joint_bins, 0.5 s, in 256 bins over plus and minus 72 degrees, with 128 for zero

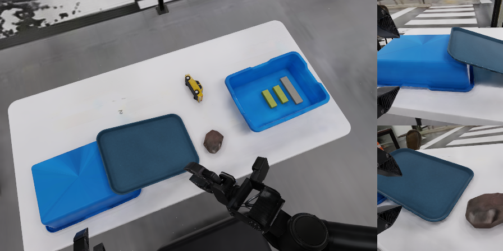R joints 4 -37 56 -121 -118 -30 -23, 341 0 99, 65 50 -57, -58 -15 -80, 47. L joints 62 20 2 -139 -74 20 -16, 267 312 142, 82 11 -57, -57 -4 -82, 75. Camera 237 48 817, 33 -12 -94, -35 -94 0

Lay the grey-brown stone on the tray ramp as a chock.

105 122 127 127 125 136 81 169 128 128 128 128 128 128 128 182
